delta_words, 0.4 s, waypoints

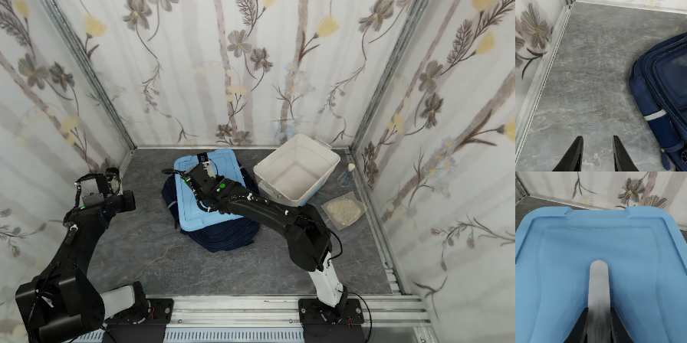R -166 671 501, -22 61 76, 96 -2 29, 20. L -465 718 461, -13 72 68, 98 -1 19, 30. Camera 880, 1 77 63, 100 -1 0

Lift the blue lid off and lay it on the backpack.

R left 25 down 70 near 3 ccw 3 tipleft 2 close 10 L up 1 tipaway 0 close 1
